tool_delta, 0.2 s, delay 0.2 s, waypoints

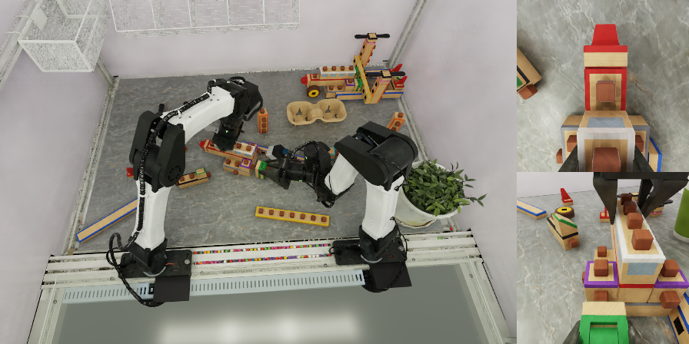R 2 786 433, -92 27 30, 31 0 95, 31. L -125 760 505, -26 96 8, 30 0 95, 31. Camera 844, -2 88 47, 100 2 0

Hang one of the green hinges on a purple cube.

R498498501500499500469 L500499500500499500469
